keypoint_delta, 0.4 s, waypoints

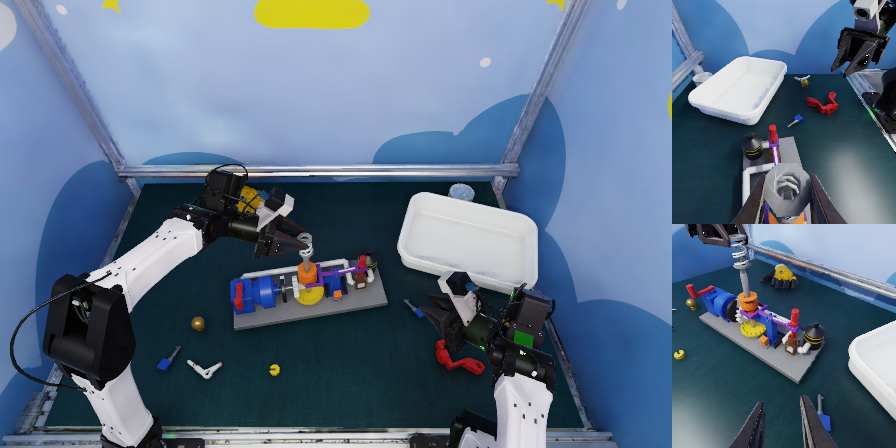R 186 686 357, -66 37 65, 71 0 71, 24. L -73 643 487, 95 32 -2, -2 -1 -100, 31. Camera 883, 0 77 64, 100 0 0

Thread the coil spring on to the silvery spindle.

R500500500496500496503500503 L499516497499504537497503476
